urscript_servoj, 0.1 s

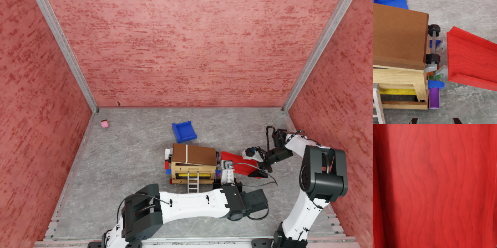R joints -10 110 70 -58 -41 -102, 320 -250 61, 0 66 -75, 100 -2 -2, 84. L joints -79 118 97 -52 -54 -71, 222 -101 158, 82 0 -57, 1 -100 1, 26. Camera -101 51 885, 63 -2 -77, -1 -100 1
servoj([-0.1754, 1.9253, 1.2160, -1.0151, -0.7151, -1.7737]) # right
rq_move(29) # right
servoj([-1.3719, 2.0638, 1.6892, -0.9152, -0.9470, -1.2422]) # left
rq_move(184) # left

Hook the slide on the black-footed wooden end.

servoj([-0.1546, 1.9338, 1.2013, -0.9644, -0.7153, -1.7403]) # right
rq_move(138) # right
rq_move(181) # left
